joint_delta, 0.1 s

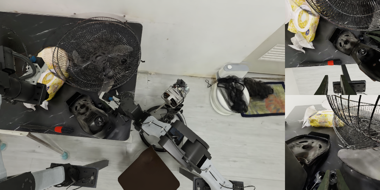R joints 54 144 83 45 -15 -4, 336 228 35, 34 91 -26, 94 -35 0, 12. L joints 17 89 96 -88 4 22, 281 387 241, 17 -1 -99, -8 -100 0, 22. Camera 134 23 820, 30 3 -95, 9 -100 0

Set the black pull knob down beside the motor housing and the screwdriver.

R499492495499497499490 L500500500500500500501
